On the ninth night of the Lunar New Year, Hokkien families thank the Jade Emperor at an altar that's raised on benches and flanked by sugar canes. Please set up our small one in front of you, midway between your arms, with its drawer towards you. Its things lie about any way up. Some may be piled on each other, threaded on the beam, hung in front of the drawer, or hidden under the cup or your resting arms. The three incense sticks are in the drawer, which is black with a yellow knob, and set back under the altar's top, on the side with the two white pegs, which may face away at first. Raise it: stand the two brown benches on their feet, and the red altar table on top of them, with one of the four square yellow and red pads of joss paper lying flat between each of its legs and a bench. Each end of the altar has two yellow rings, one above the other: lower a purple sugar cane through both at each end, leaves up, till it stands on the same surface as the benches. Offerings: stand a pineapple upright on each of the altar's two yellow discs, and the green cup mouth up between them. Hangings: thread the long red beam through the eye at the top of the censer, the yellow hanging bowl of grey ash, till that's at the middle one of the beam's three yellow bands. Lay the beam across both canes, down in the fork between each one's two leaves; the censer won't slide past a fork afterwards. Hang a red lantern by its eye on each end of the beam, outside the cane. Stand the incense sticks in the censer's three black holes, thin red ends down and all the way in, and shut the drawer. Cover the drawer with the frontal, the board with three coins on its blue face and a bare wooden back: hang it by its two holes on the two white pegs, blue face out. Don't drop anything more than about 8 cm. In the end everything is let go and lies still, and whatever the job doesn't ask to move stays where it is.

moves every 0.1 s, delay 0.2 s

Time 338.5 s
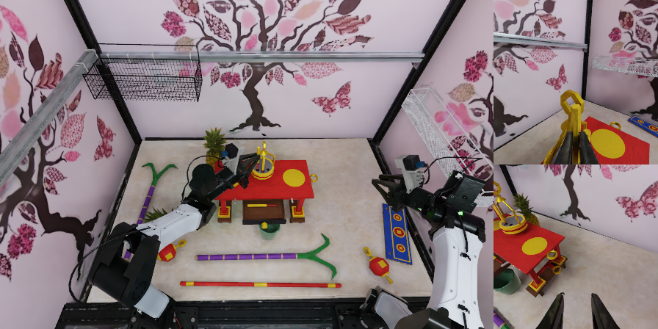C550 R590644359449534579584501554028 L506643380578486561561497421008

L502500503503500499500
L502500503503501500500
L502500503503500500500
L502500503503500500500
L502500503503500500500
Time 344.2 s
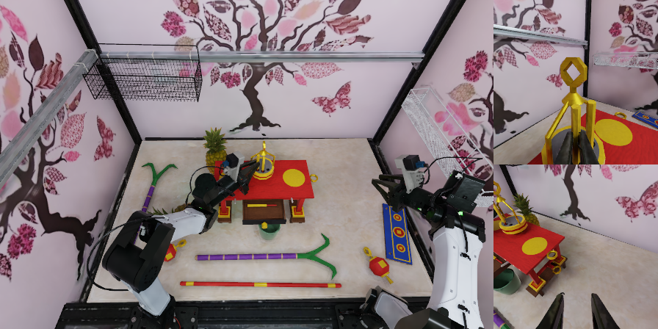C550 R590644359449534579584501554028 L506652381578484560561500421008

hold
hold
L500500500499500500520
L500500500499500500520
L500500500499500500513
hold
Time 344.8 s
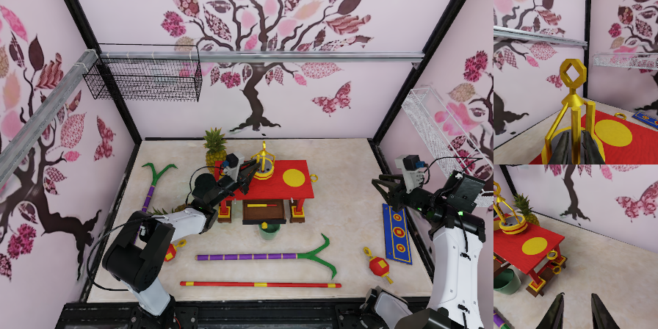C550 R590644359449534579584501554028 L506652381578483560561501421026

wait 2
R497501500499500500500 L499500499
R495501500497499500500
R487503501493497500500 L497500498
R480505502490495499500 L495500496
R470509502485493498500 L492499493
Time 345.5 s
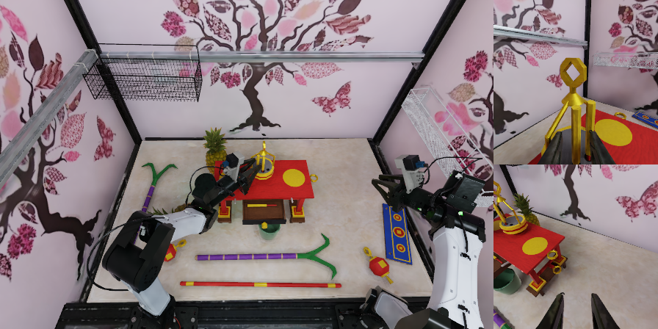C550 R590644359449534579584501554028 L506652381578484560561500421027

R466514500481492496500 L490496490
R463517498479491493500 L487492487
R463519497478491491500 L485491485
R464521495478491488500 L480492482
R465521493479490486500 L476491479503501499500
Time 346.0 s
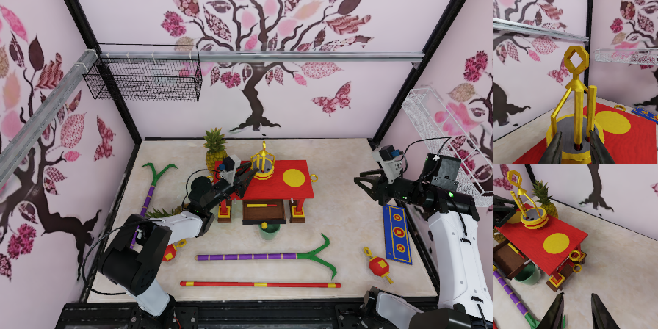C550 R575644360439547564575508566028 L503655379578487561562499421028

R466521492481490484500 L469485481502502503500
R466521491483489482500 L464479485502503506500
R469521490486489481495 L461480489499502510500
R471520490488489480495 L462490490495502513500
R482517492491493484500 L476499492494503512500
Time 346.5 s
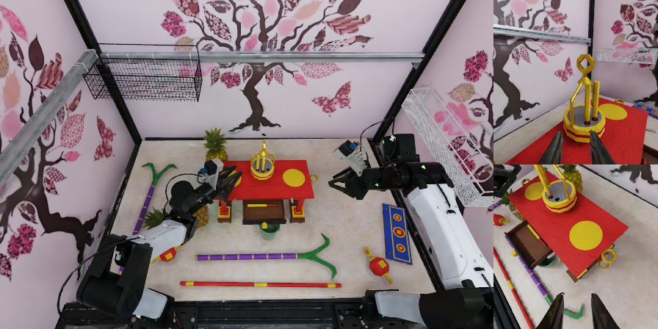C550 R556649359439570537561512578027 L487650373577488563564503423028

R482516493493493483500 L476500493493503511500
R480515493495491482500 L473499492492502512500
R482513494496492484500 L474497493493500510500
R481514493497491484500 L473491489494499509500
R483515493498492482500 L472493486493499509500
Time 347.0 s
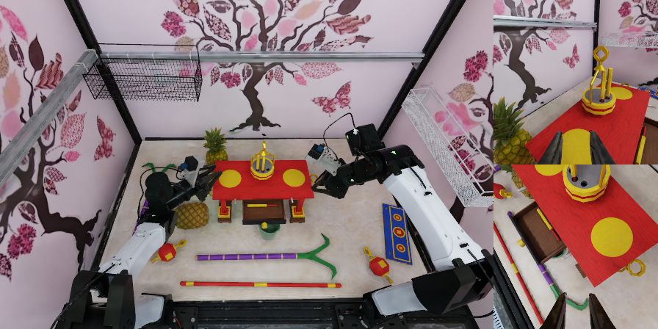C550 R544652357448582524551507586024 L472649372575504566566506425028

R483513495499492483500 L471494487493499508500
R480514494500491483495 L469491485493498507500
R481514495501491482495 L470492482493497506500
R483513495502491483500 L472493482493497505500
R481513496503491482500 L472491480493496505500
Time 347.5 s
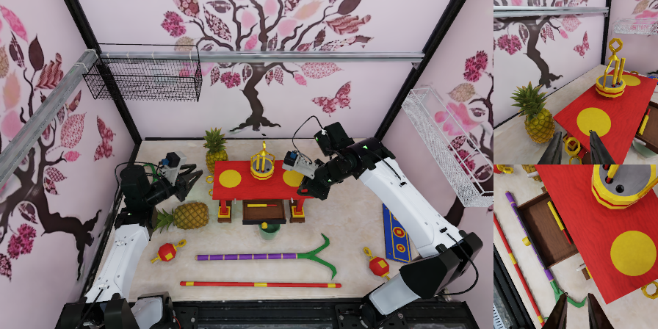C550 R534655355460590519541499591020 L458647369570516570570506429028

R481514496504491481500 L471490478492495504500
R483513497504492483500 L474490479493495504500
R480516495506490481500 L474492478492494503500
R478518495508489478500 L474494477491493502500
R473520495510487476500 L475495478492493501500
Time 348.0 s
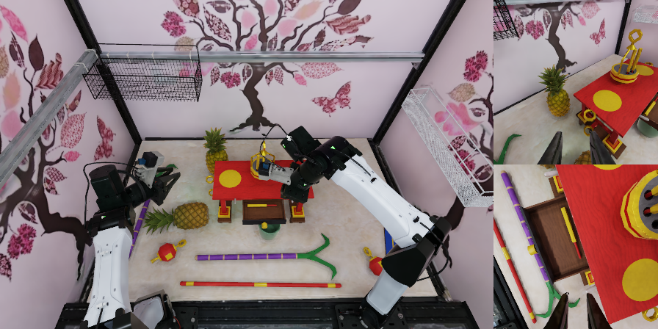C550 R523658353473594519527489596020 L443644364559526576578505438028

R472522496512487475500 L480494479493494501500
R478523499512489477500 L489498486494497500500
R482522502513490479500 L494502493495498500500
R492515504510494484500 L500502497497500500500
R495515507509496488500 L501500498
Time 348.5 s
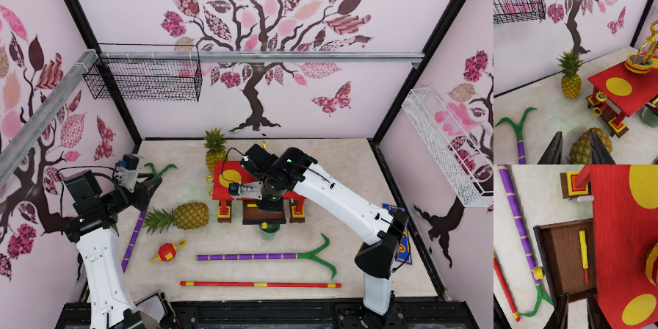C550 R508665350490596527505473596020 L432644359550534580585500447028

R495515508508497491500 L501497498
R493517509508497492500 L501496499
R493518506505497493500 L501496499
R496520506503498494500 L500495499
R500519507503500495500 L500495499
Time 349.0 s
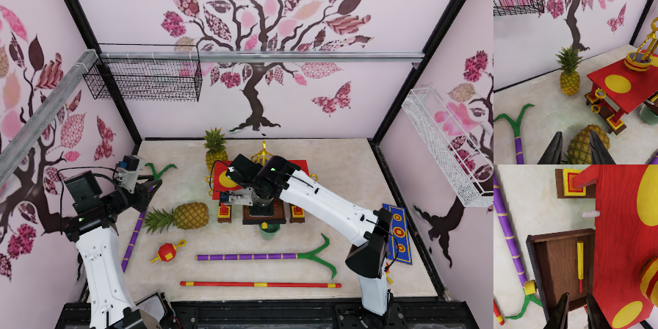C550 R506668351495594534500466594020 L433645359550535579585499447028

R502518508502500495500 L500495499
R503516508502500496500 L500495499
R502514508502500497500 L501495499
R504514507502500496500 L501495499
R505509505501501497500 L501494500
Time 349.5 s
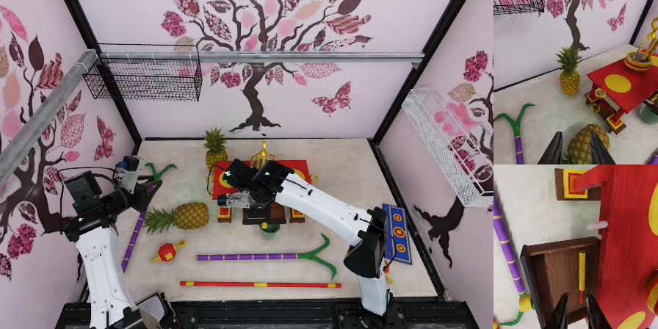C550 R504673352496594535498465594020 L433646358550536579585498447028

R505505502 L501495500
R505504501 L501494500
R505504501 L501494500
R505504501 L501494500
R505504501 L501494500
R505504501 L501494500
R505503501 L501496500
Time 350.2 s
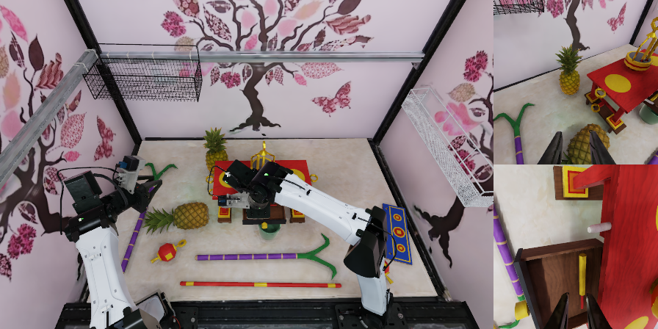C550 R505674353497594535498465594020 L433646358550536579585498447028

R504501501 L501498499
R502500501
hold
hold
hold
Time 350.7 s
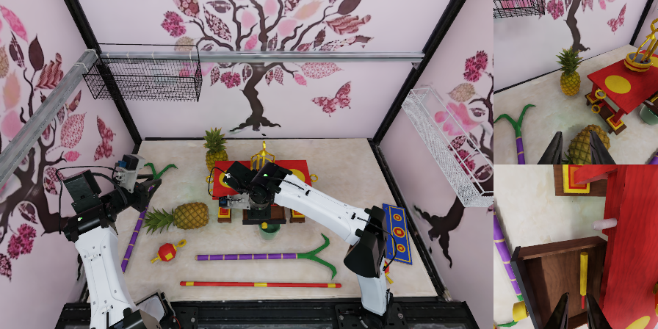C550 R505675353498594535498465594020 L432645358550535579585499447028

R501502502
R501505504
R501508505
R501509507500500501500
R500509508
R499508509
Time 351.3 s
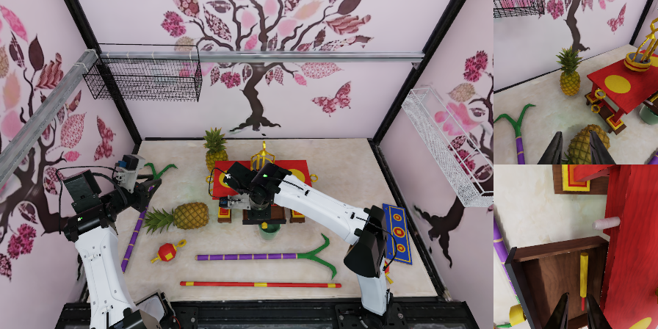C550 R506677354500594535498465594020 L433645358550535579585499447028

R497504506
R496505505
R497506504
R498507504
R498508505499500501500
